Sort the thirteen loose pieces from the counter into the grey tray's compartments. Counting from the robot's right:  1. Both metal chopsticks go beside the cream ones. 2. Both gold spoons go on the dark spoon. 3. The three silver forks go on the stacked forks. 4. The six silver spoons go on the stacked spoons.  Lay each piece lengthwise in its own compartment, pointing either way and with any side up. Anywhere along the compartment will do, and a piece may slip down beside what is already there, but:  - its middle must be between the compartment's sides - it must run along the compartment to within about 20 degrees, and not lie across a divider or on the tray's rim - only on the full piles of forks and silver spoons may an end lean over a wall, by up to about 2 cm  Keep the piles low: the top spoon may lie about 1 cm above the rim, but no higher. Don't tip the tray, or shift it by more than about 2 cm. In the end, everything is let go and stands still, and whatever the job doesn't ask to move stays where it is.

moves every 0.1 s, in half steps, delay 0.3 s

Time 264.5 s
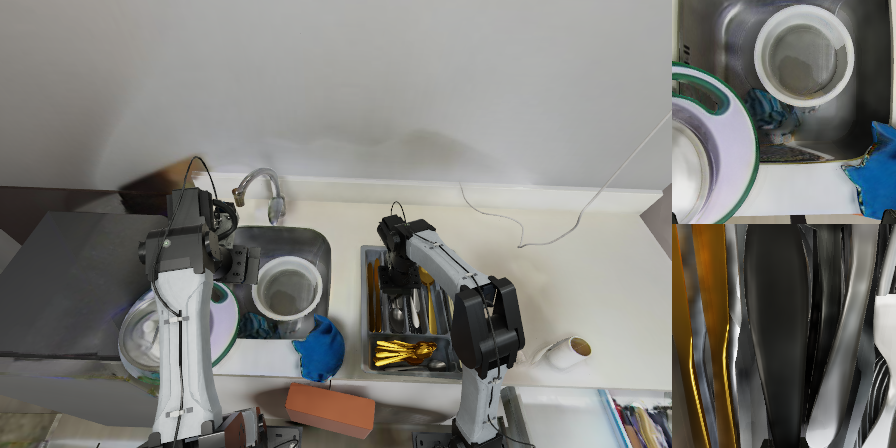C551 R542707353500600490600500501010 L451651339502590543600499497092

hold
hold
hold
hold
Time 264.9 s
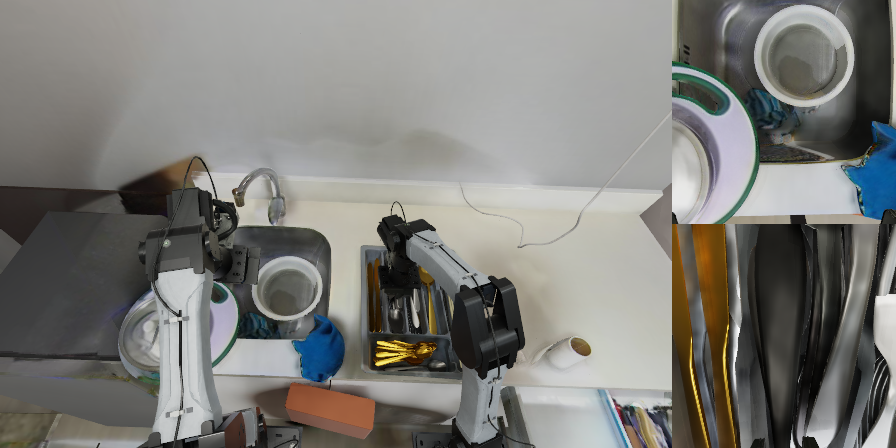C551 R542707353500600490600500501018 L451651339502590543600499497092

R497478506506500501500
R496458515513500504500
R496442515519500506500
R496424517523500509500
R497404512519502506500
R501394508510502501500
R512386503522504499500
R522382499538506501500
R535372490550508500500
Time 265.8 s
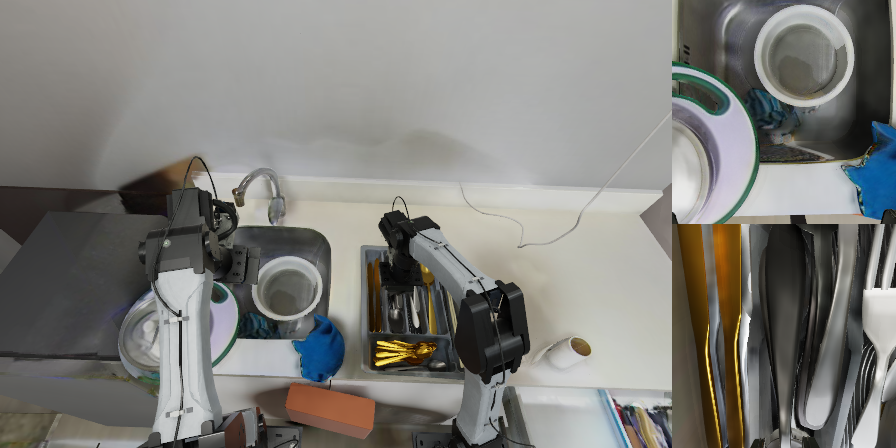C551 R542699353500600493600500501018 L451651339502590543600499497092

R544364482554510499500
R550370480554512499500
R554378479552512498500
R552398482538512497500
